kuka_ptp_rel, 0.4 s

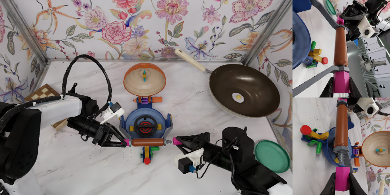R joints 23 50 19 1 -29 -75, 226 -116 131, 50 75 -44, 63 4 78, 23. L joints -15 112 65 -73 75 58, 224 78 126, -36 -91 -22, -52 0 85, 25. Camera 8 8 696, 58 -1 -81, 0 -100 1

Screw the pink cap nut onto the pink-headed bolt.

R: PTP_REL {A1 2.49, A2 1.21, A3 0.04, A4 0.93, A5 1.59, A6 0.78}
R: GRIP(18.0)
L: GRIP(20.4)
